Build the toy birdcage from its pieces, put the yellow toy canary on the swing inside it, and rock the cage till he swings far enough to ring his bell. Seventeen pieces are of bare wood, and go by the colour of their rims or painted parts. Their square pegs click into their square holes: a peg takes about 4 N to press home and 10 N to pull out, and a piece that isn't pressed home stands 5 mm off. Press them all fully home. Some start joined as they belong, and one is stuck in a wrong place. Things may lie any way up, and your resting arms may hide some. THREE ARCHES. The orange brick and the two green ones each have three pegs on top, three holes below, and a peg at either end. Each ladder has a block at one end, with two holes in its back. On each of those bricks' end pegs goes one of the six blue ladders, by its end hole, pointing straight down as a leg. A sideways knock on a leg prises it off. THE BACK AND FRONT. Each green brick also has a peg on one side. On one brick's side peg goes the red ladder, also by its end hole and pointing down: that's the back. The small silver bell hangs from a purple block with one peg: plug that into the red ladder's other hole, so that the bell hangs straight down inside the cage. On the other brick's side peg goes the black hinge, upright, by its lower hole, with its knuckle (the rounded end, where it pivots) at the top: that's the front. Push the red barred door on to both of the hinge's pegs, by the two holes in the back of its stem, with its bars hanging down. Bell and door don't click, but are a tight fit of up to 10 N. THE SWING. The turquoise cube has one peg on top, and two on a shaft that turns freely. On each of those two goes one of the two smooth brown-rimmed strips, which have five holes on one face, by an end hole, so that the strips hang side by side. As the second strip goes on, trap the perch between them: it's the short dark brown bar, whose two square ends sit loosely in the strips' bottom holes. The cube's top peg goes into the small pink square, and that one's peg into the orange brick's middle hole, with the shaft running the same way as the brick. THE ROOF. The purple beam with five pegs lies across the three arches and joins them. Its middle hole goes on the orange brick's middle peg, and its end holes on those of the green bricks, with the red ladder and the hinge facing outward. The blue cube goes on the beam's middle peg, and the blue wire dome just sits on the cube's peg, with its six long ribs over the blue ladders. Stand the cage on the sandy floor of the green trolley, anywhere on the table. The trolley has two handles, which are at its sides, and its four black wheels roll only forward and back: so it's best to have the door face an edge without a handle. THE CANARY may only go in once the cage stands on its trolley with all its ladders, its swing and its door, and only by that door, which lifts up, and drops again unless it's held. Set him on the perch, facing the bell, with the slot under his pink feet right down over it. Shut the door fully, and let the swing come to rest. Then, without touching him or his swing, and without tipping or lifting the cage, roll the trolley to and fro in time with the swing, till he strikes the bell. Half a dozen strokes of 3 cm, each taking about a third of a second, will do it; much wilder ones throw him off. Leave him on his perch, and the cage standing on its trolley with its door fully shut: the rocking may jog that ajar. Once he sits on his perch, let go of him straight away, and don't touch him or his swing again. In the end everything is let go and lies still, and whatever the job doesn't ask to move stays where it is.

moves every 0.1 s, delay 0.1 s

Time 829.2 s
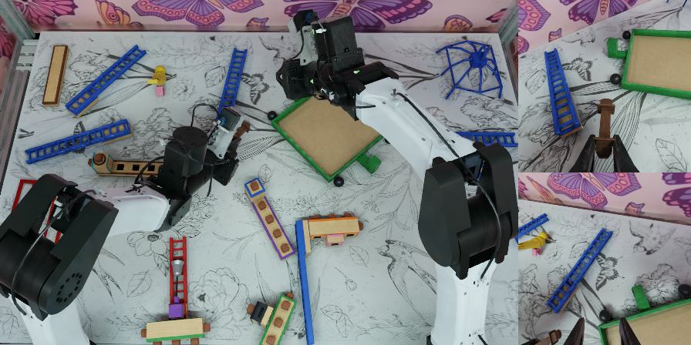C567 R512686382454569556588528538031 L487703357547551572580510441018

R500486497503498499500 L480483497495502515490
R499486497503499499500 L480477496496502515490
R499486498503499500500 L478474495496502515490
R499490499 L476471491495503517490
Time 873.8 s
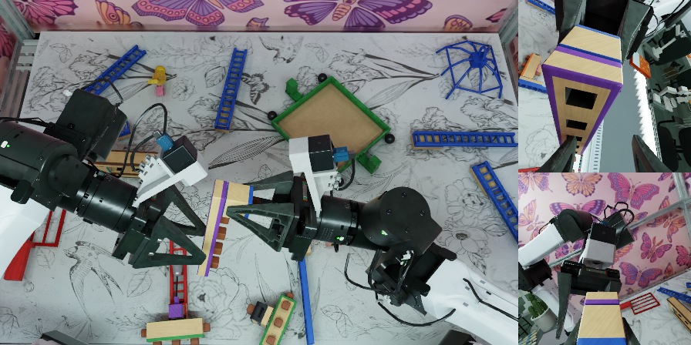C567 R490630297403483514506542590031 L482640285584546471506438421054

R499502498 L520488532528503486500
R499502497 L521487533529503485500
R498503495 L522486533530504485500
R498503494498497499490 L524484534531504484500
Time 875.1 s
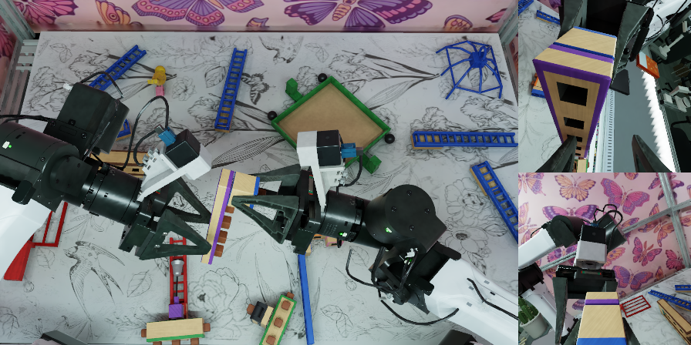C567 R492630300404482520511541591031 L484640289585547475505446416054

R494504487498493499490 L523482529527505483500
R494504487497493499490 L523482528527505483500
R494504487497493500490 L522482528527505484500
R494504487497493499490 L522482528527505484500
R494504486497492499490 L522482528527505484500
R494504486497492499490 L522482528527505484500
R493504486497492499490 L522482528527505484500
R493504487497492499490 L522482528527505484500
R494504487497492499490 L522482528527505484500
R493504486497492499490 L522482528527505484500
R493504486497492499490 L500500500500500500500
R494504486497492499490
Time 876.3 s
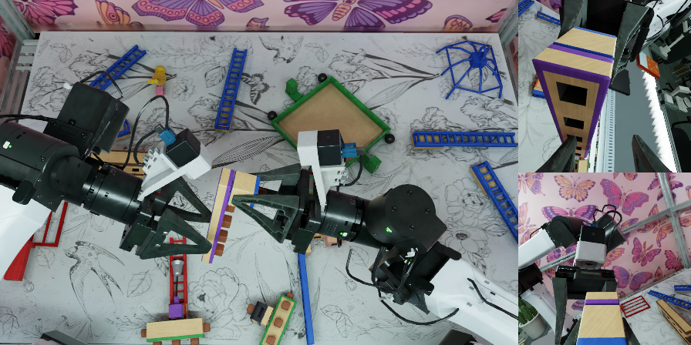C567 R492630300404482520511541591031 L484640289585547475505446416054

R494503488498493500490 L501499502
R499501497 L505498512509500496500
R501499502 L507497518513500495500
R502499503 L508497520515500494500
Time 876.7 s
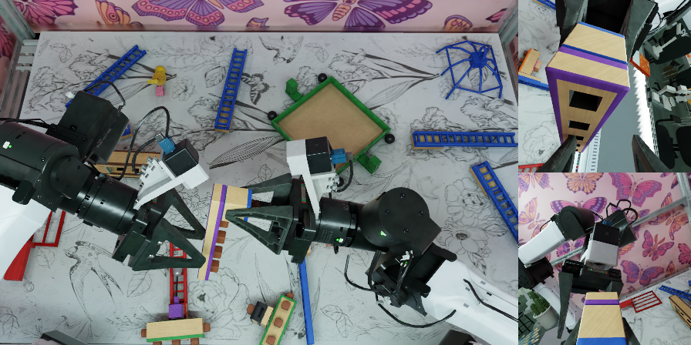C567 R490631296402484513504543590031 L482641284583547469508437423054

R502499503 L509497521515500494500
R502499503 L508497520515500494500
R505500502 L508497520515500494500
R508502500500500500490 L508497519514500495500
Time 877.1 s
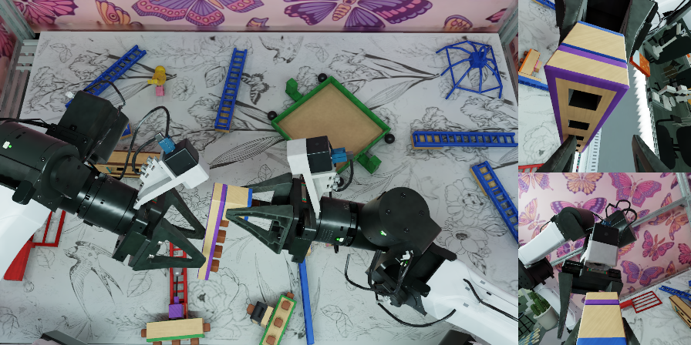C567 R490631296402483513505543590031 L482641285583547470507437422054

R511503497 L507497517513500495500
R512505494 L506497515511500496500
R510505492 L506495516512501494500
R506506494499498498490 L505492517514501493500
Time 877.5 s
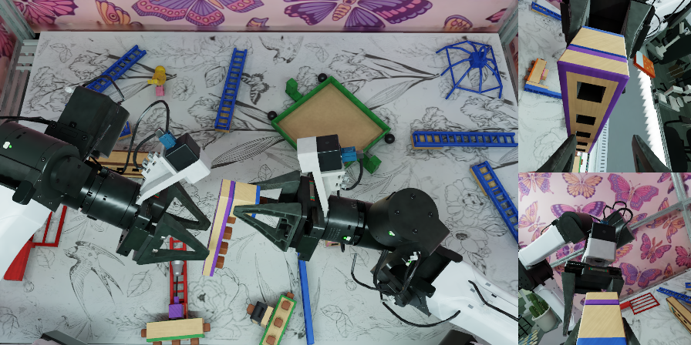C567 R493630296403482513504542591031 L483640287584547473505443418054

R503508498498499497490 L504490517514501492500
R501511500497500497490 L504488517514502491500
R501511501497501497490 L503489513510502492500
R502511502497501497490 L503488513510501492500
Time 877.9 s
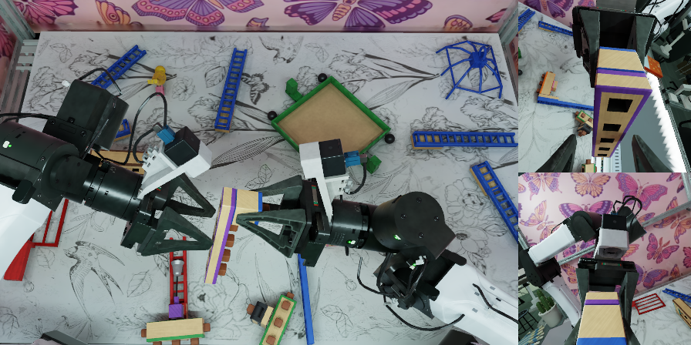C567 R493629294402481510501541591031 L484639291586545477501452412054

R502509502498501497490 L502488512510501492500
R501507503498501498490 L502487512510501492500
R500505502 L502487512510501492500
R500505501 L502487511510502492500
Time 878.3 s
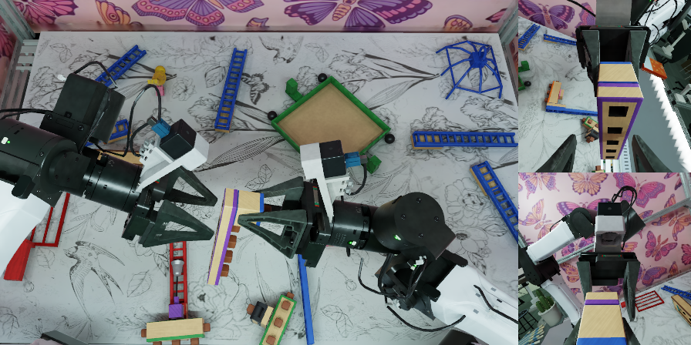C567 R493631294402482510502542591031 L485638294588542479498458409054

R500503501 L502487512510502492500
L502488510508501493500
L502490508506501495500
L501491505505501496500
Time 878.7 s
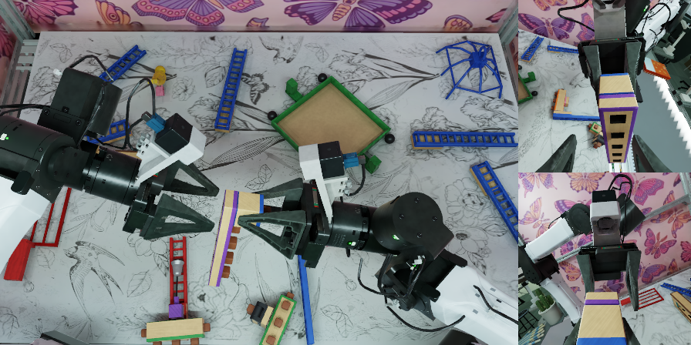C567 R493632294402484511502543590031 L485636296590539480495464407054

L501492504504500497500
L500493504503500497500
L500494503502500497500
L500494502
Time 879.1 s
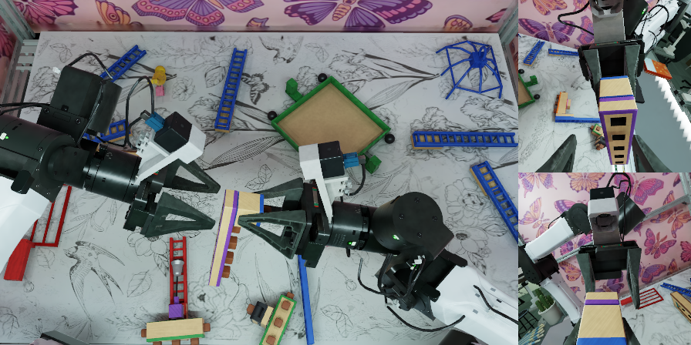C567 R494632294402484511503543590031 L486635297591538481494466406054

L500496502
L500497501
hold
hold
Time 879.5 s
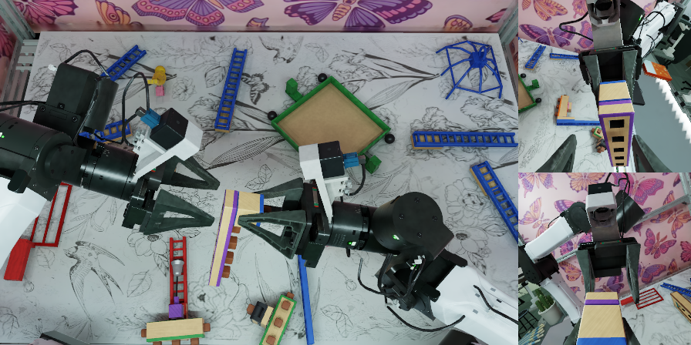C567 R494632294402484511503543590031 L486634297591536481494468406054

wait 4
L495499502501500501500
L490498504503499501500
L482497499498499502500
L478499490493500502500
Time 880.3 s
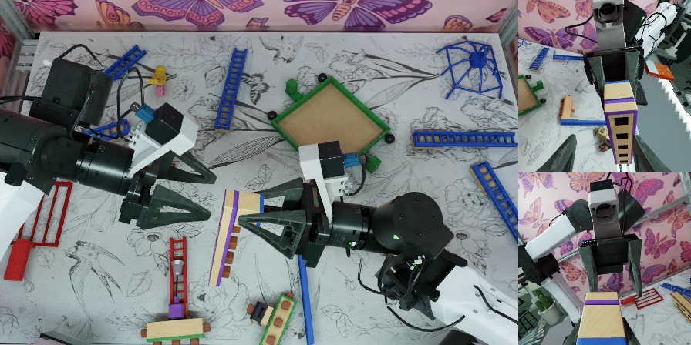C567 R494632294402484511503543590031 L484633299592537483495470405054

R505499509500503500490 L492503485491501502500
R509500517500506500490 L508508481491502502500
R515500526500509500490 L512508484494502501500
R518500529500511500490 L508505488496501501500
